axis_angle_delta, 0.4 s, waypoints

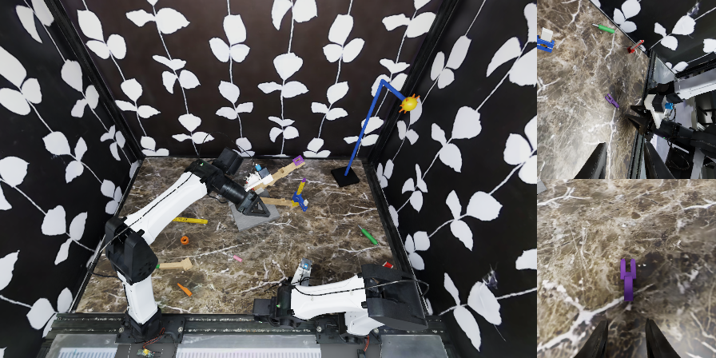R 128 -161 54, 65 -25 -71, -36 -93 0, 34. L 281 -42 249, -23 -79 -56, -74 -23 63, 33. Camera -118 -48 892, 64 -1 -77, 0 -100 1

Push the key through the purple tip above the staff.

right position: 2.5 0.2 -2.5; rotation: 0.59 0.04 0.81 3.8; gripper: 3.5
left position: 0.0 0.0 0.0; gripper: 3.4
